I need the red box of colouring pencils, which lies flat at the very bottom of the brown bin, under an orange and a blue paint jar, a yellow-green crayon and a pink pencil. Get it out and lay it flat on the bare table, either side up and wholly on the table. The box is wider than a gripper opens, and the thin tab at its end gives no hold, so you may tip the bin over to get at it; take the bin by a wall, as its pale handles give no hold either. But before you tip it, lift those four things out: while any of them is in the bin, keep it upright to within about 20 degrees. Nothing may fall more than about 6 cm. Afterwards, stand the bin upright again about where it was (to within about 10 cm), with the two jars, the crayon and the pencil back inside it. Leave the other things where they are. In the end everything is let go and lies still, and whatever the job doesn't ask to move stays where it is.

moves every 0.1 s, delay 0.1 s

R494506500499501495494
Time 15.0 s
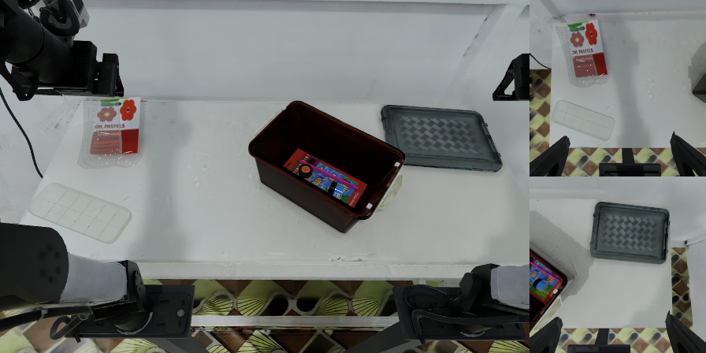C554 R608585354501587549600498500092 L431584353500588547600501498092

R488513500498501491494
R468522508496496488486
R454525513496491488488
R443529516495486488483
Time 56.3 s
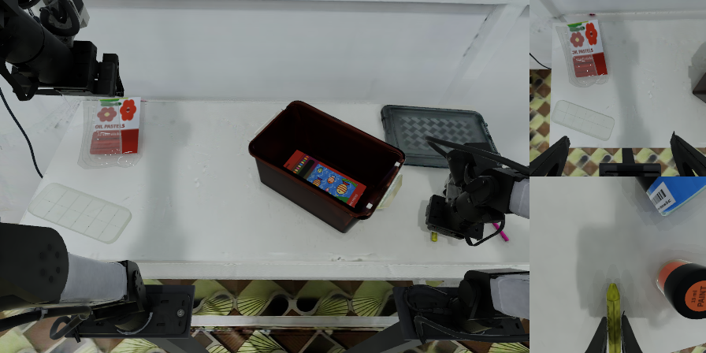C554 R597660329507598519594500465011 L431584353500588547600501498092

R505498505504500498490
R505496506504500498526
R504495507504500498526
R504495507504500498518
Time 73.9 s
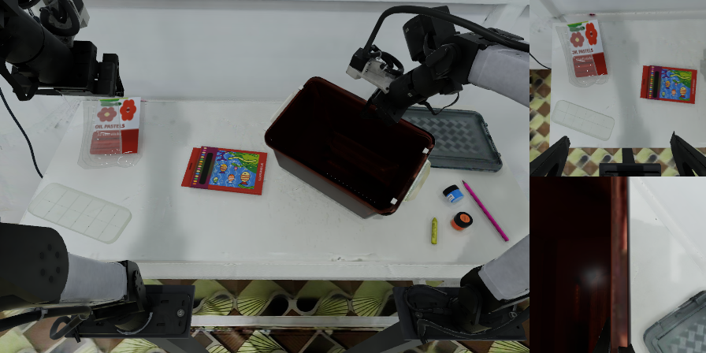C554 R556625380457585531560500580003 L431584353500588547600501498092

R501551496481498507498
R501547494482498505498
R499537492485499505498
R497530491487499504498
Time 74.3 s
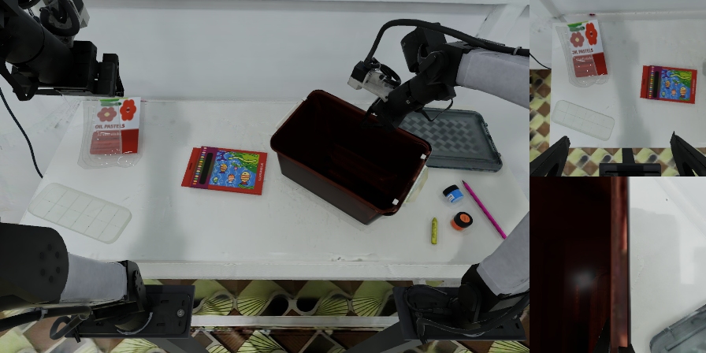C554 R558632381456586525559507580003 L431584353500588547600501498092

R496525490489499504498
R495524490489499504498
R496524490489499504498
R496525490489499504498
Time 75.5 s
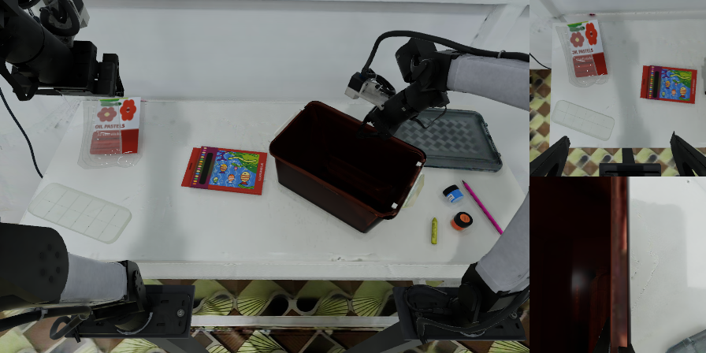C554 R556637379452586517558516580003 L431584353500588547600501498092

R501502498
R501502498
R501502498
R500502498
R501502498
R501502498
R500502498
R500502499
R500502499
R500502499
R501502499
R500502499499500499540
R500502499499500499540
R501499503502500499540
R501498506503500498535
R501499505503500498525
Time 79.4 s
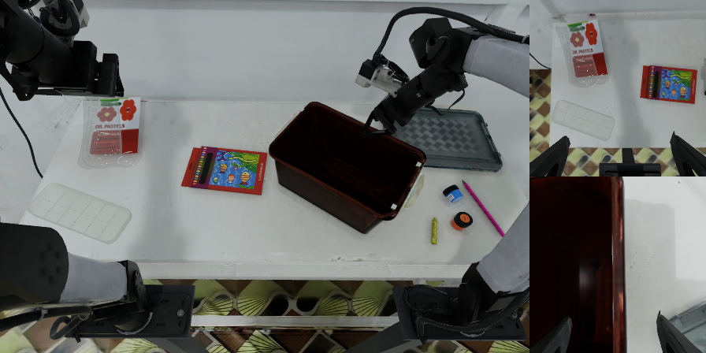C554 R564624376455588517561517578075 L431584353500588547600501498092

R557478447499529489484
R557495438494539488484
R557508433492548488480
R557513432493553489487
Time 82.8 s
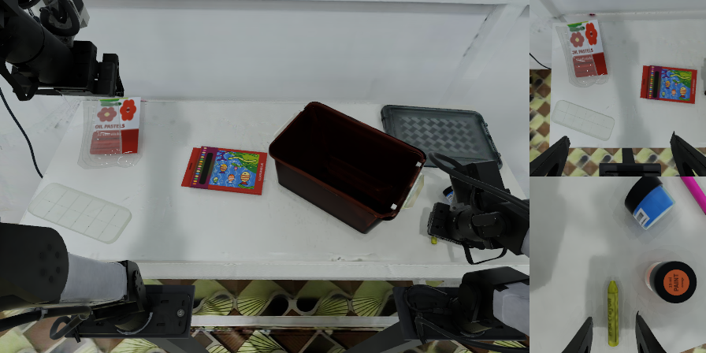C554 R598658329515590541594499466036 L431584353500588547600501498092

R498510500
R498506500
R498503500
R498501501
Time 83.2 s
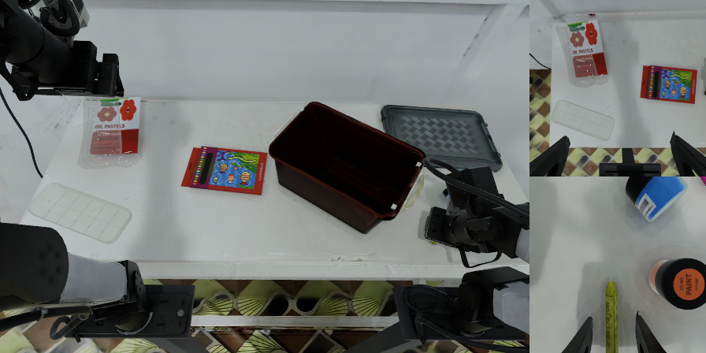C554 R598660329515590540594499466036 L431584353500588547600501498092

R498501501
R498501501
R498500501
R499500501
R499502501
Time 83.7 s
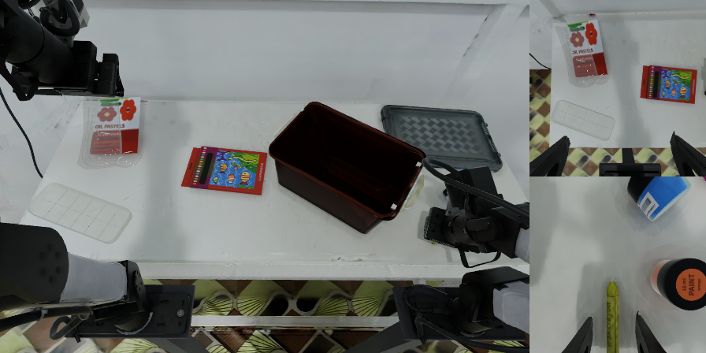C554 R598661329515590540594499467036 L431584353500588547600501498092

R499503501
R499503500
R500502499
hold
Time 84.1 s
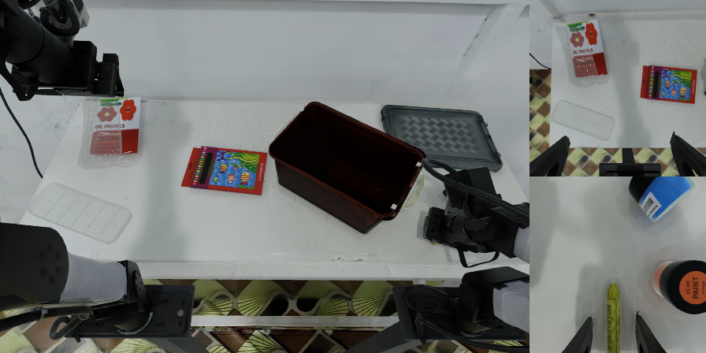C554 R598661329515590540594499467036 L431584353500588547600501498092

hold
R499500499501500501464
R499501499500500500464
R500501499500500500488
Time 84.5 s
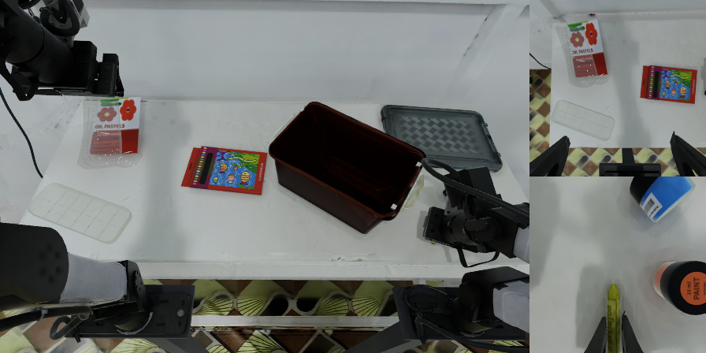C554 R598661329515590541594500467011 L431584353500588547600501498092

R500500499500500500490
R500501499500500500490
R500500499500500500490
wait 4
R496476510506499502490
R492451520511498504490
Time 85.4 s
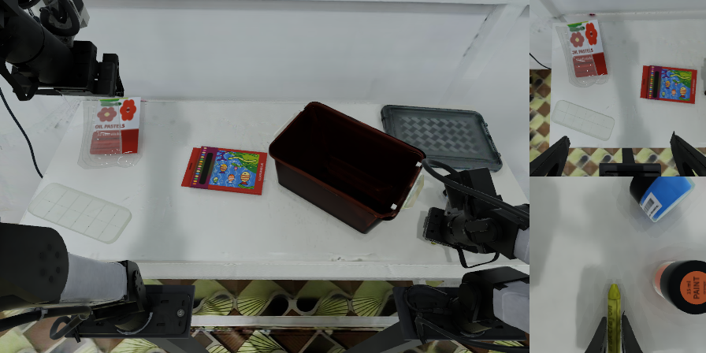C554 R598661328515591540594499467011 L431584353500588547600501498092

R489430520510491505490
R488417519507485504490
R492420512500481501490
R496423511496479498490
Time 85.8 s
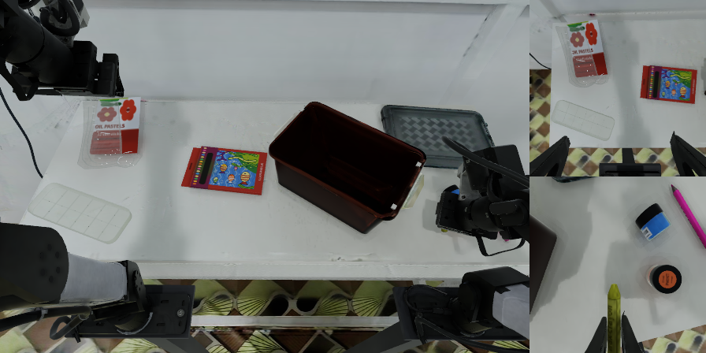C554 R596637330508591541598501478011 L431584353500588547600501498092

R481434519495474498490
R464442527496469500490
R444459538499465502490
R431470546501463504490
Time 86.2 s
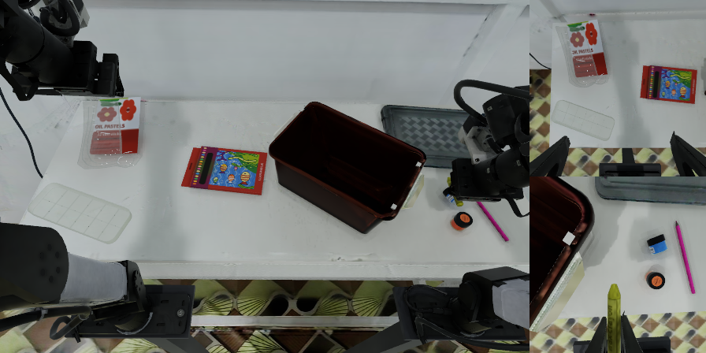C554 R584622338498594534599499510011 L431584353500588547600501498092

R427485547501462505490
R426493546502462505490
R430506542503462505490
R431515541504462505490
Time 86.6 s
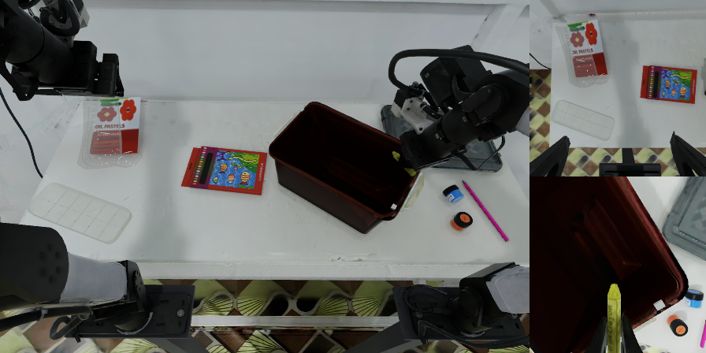C554 R564624351484594529590502543011 L431584353500588547600501498092

R441536534503464505490
R448551528502466504490
R458557524503471503490
R464562519503474502490
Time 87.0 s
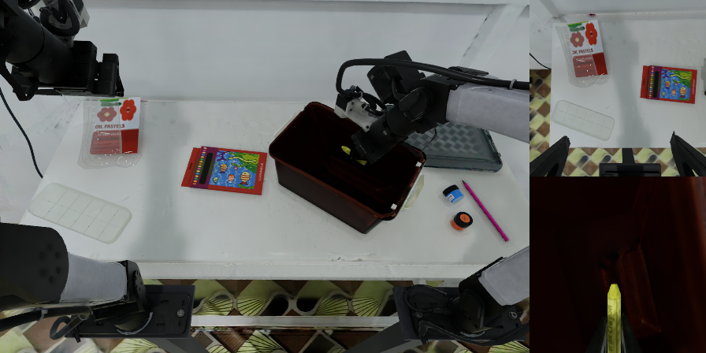C554 R546642365471592526569502572011 L431584353500588547600501498092

R474553515503481502490
R480544511503487502490
R486531506501492502490
R490524502500495501490
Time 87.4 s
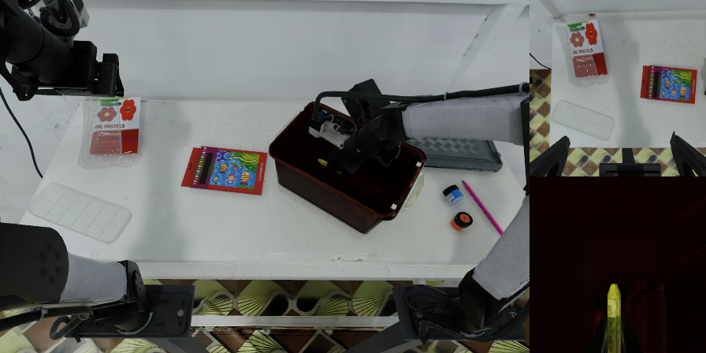C554 R541657369467591525560499580011 L431584353500588547600501498092

R493516501499496501490
R494512501499497501490
R495508501
R495505501
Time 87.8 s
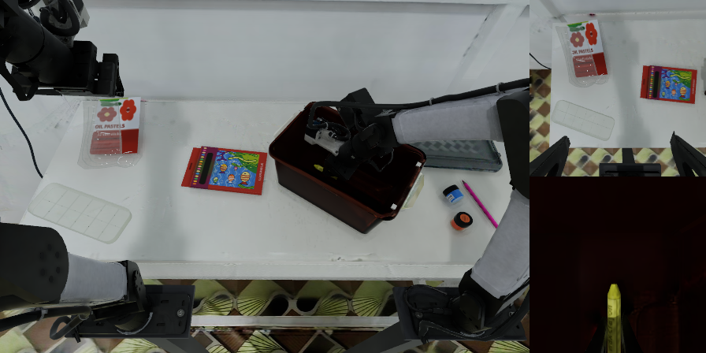C554 R540660369467591525559499581011 L431584353500588547600501498092

R496503500500498502515
R495503500500498502515
R496503500499498502512
R496502500
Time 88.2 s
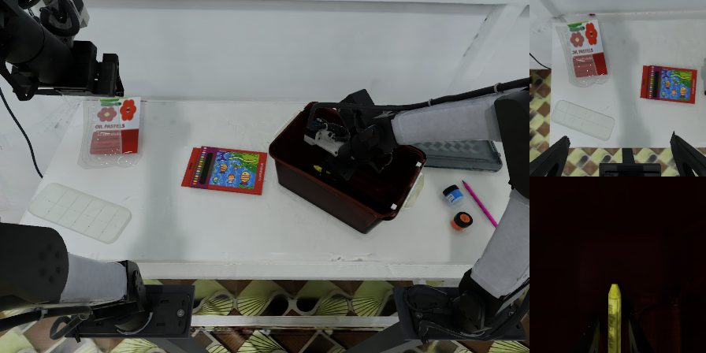C554 R540660369466591524559500581025 L431584353500588547600501498092

R497501501
R498499502
R499499502
R499499503
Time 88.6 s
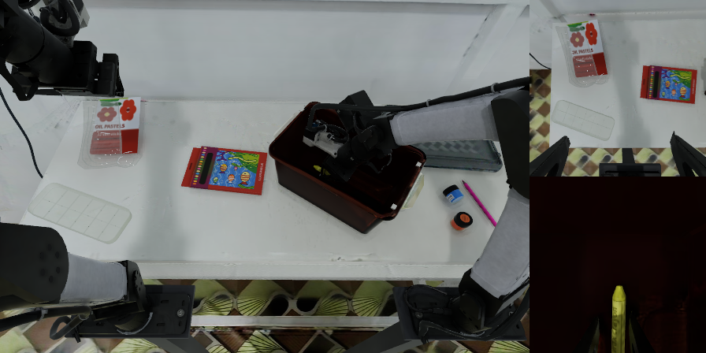C554 R539661368465591523558501582025 L431584353500588547600501498092

R499499503
R500499503
R500499503
R500499502
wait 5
R498473509505500502500
R495446516510501505500
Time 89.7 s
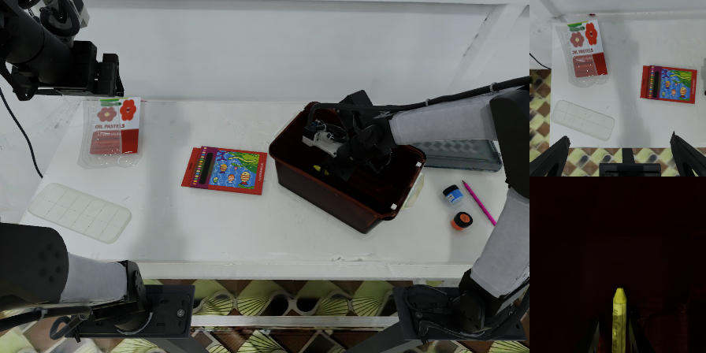C554 R539660368465591523557502582025 L431584353500588547600501498092

R503426513509503504500
R512414507508505503500
R526413500505508502500
R536418495503511501500
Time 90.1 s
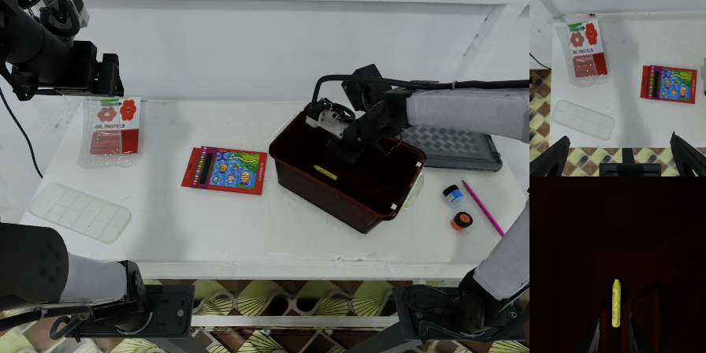C554 R543637368466591525560501580025 L431584353500588547600501498092

R550430490500513499500
R558438487500515499500
R570459484499516498500
R576475482499516497500
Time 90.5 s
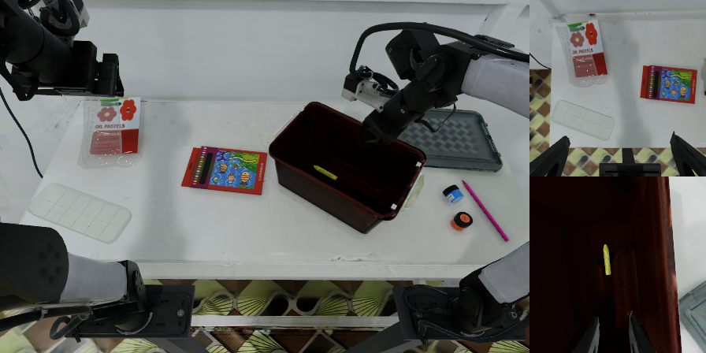C554 R563621363473593524573504568025 L431584353500588547600501498092

R579487480499516496505
R579497476498514496505
R578507472496514496500
R576513470496513496500
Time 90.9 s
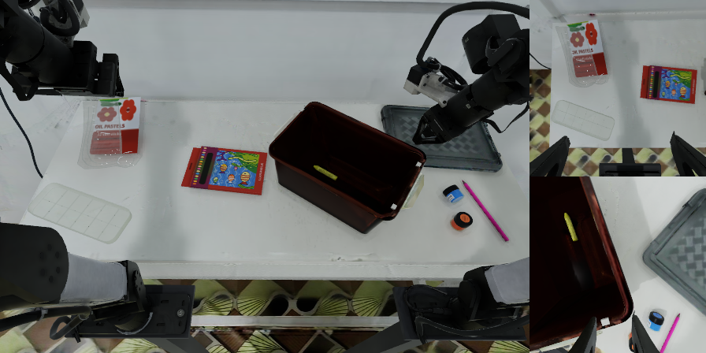C554 R587619359481595526585502553030 L431584353500588547600501498092

R571525470495512497500
R568534470494511497500
R562544474495509498500
R557550479497508499500
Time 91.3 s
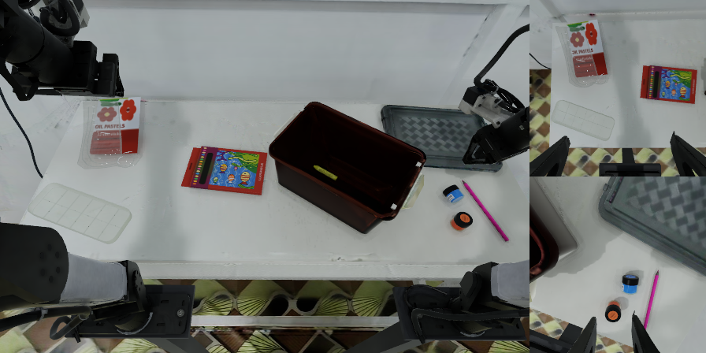C554 R613628351489596525593501536030 L431584353500588547600501498092

R549550480497507499500
R541545481498506500500
R527531484498503500500
R515524485
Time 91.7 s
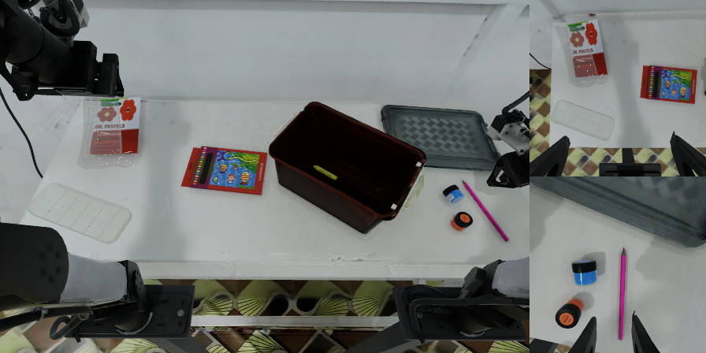C554 R630642348494597525597500526030 L431584353500588547600501498092

R505516488498500501500
R502512490
R499509491
R498507491
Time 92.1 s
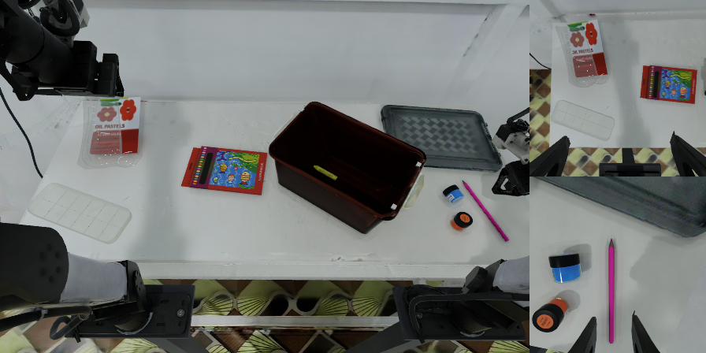C554 R632645347494597524597499526030 L431584353500588547600501498092

R496506491
R496506492
R496506492
R496506492
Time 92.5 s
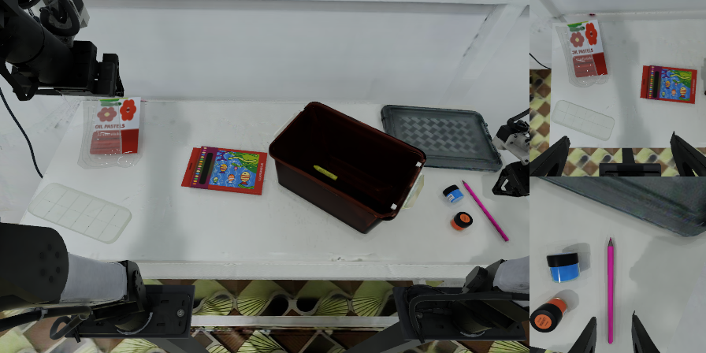C554 R632646346494597524597500526030 L431584353500588547600501498092

R497503494
R499500497
hold
hold
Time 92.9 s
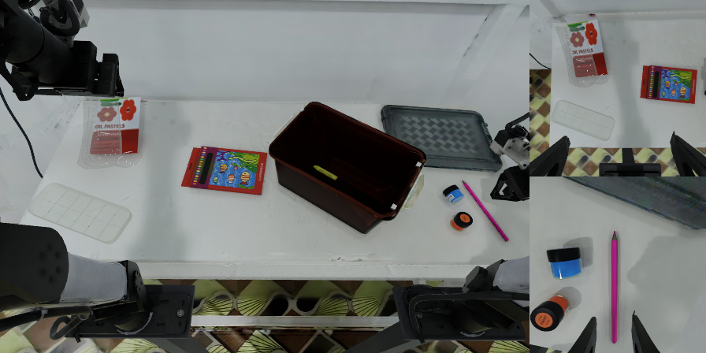C554 R632647345493597522597501526030 L431584353500588547600501498092

R499498500
R499498500
R499498500
R500498501
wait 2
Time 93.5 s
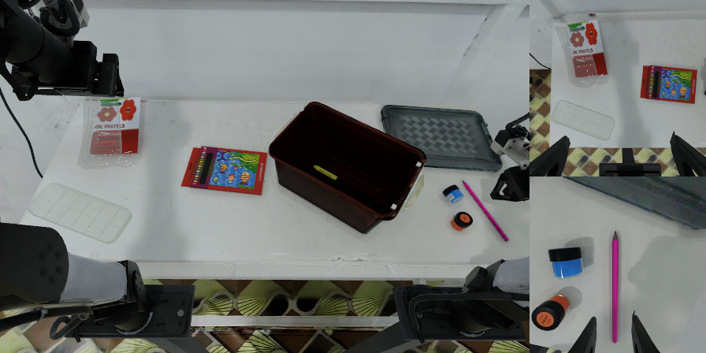C554 R631647345493597523597501526030 L431584353500588547600501498092

hold
R500512498
R500524495
R499528493
R499525494
R499519497
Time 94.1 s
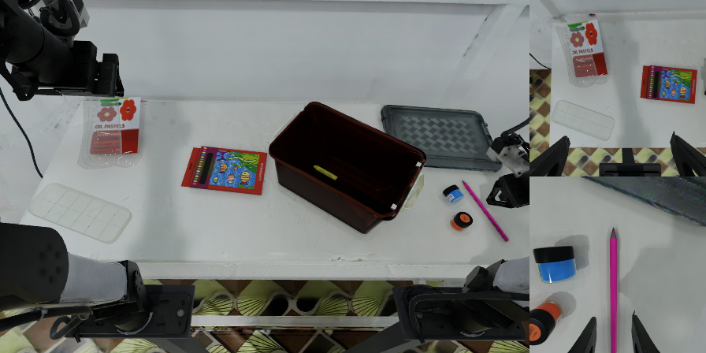C554 R632653344495597525597499525030 L431584353500588547600501498092

R498516497498500502500
R498512497498500502500
R499509497498500502500
R499508498498500502500
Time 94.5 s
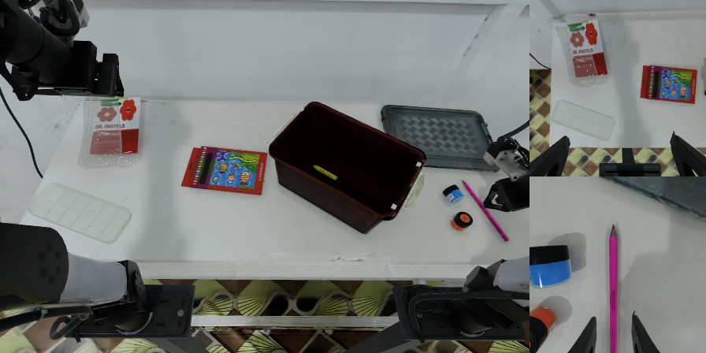C554 R632655344494597525597499525030 L431584353500588547600501498092

R499508498498500502500
R499507498498500502500
R499507498497500502500
R499506498
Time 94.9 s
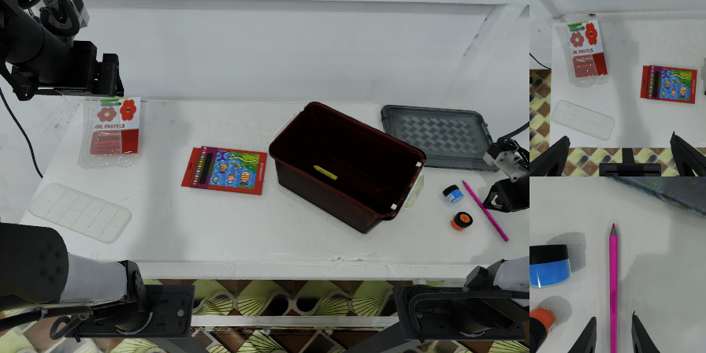C554 R632656343493597524597500525030 L431584353500588547600501498092

R499503499
hold
hold
R500507500
R500514500
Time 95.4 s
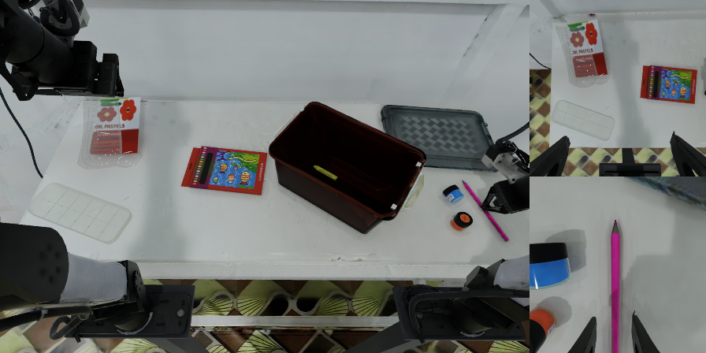C554 R632657343493597524597501525030 L431584353500588547600501498092

R499516499
R498513497
R499507499
R500503500
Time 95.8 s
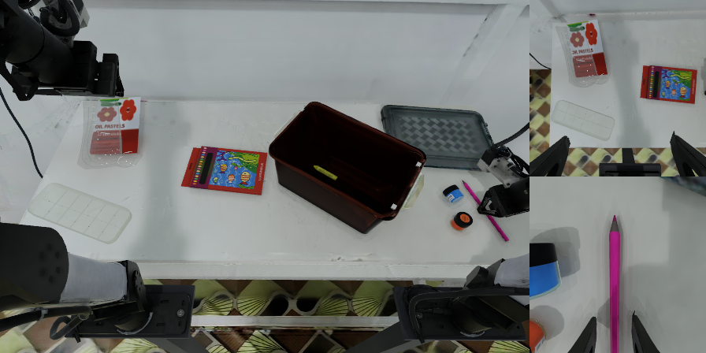C554 R632661343492597523597502525030 L431584353500588547600501498092

hold
hold
R500501500500500499470
R500501500500500499470
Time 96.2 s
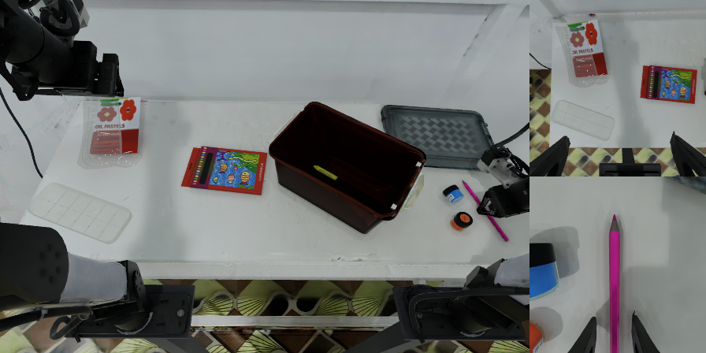C554 R632661343492597523597501525009 L431584353500588547600501498092

R499501499500500500491
R499501499500500500493
R499501499500500500493
R499501499500500500493
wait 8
R505476509505500496493
R511452518510500492493
R502433520511499491493
R493422522510498491493
